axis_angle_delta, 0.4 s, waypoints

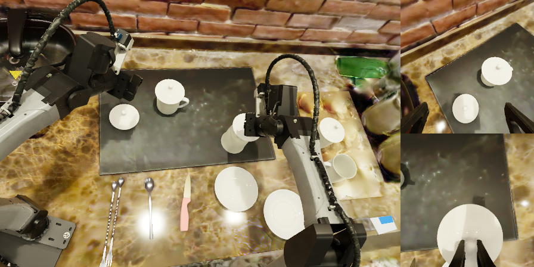R 433 -178 170, 46 15 -88, 31 -95 0, 16. L 401 207 255, 75 -14 -65, -19 -98 0, 92. Camera 1 14 862, 45 -7 -89, 25 -95 20

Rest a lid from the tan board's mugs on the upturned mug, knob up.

right position: 0.2 0.2 -2.0; rotation: 0.01 -0.54 -0.84 0.5; gripper: 0.0
left position: -0.5 1.8 0.0; rotation: 0.30 0.87 -0.40 1.3; gripper: 9.3
